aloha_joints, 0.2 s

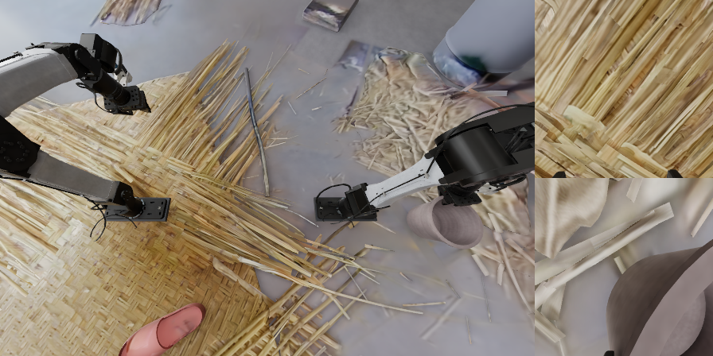R joints -79 99 56 -34 14 6, 24 -703 126, -20 -27 -94, -98 -2 21, 16. L joints -2 90 70 -57 -3 -14, 327 363 222, 24 6 -97, 20 -98 -1, 59. Camera -128 -91 746, 36 0 -93, 0 -100 0
[-0.032, 1.569, 1.222, -0.991, -0.060, -0.238, 0.63, -1.378, 1.729, 0.979, -0.590, 0.248, 0.110, 0.17]

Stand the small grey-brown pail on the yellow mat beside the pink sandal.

[-0.032, 1.569, 1.222, -0.991, -0.060, -0.238, 0.63, -1.378, 1.637, 1.057, -0.705, 0.289, 0.118, 0.00]
